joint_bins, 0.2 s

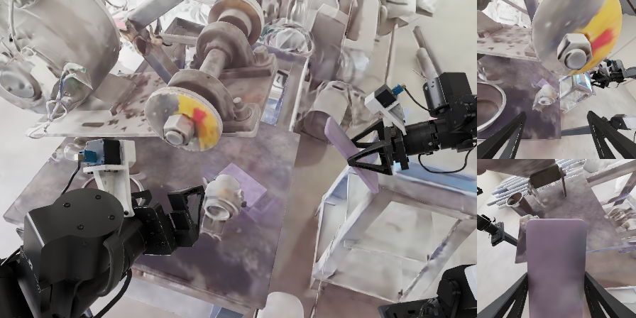R joints -4 78 55 -45 -54 -45, 288 -190 185, 27 80 -54, 84 -47 -27, 76. L joints -59 19 37 -39 -22 -39, 161 171 263, 78 -54 -34, -35 -80 48, 93. Camera -122 153 666, 64 -16 -75, -16 -98 8

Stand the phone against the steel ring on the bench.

142 117 119 141 121 143 163 115 126 125 138 124 133 251
